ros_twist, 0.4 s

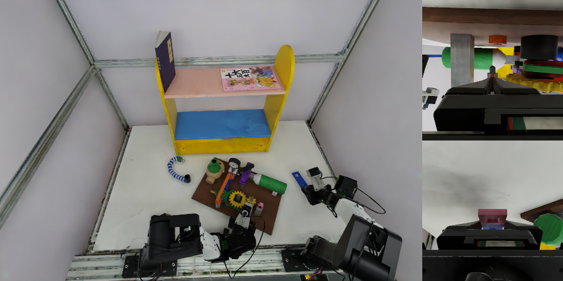R 272 -376 55, 68 17 -71, -25 97 0, 34. L 174 -87 71, 85 -47 -26, 48 88 -3, 4. Camera -118 62 877, 65 -1 -76, -3 -100 -2

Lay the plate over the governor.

right_twist: {linear: {x: 0.000, y: 0.000, z: 0.000}, angular: {x: 0.00, y: 0.00, z: 0.00}}
right_gripper: {position: 0.022}
left_twist: {linear: {x: 0.008, y: 0.008, z: -0.006}, angular: {x: 0.01, y: -0.03, z: 0.06}}
left_gripper: {position: 0.000}
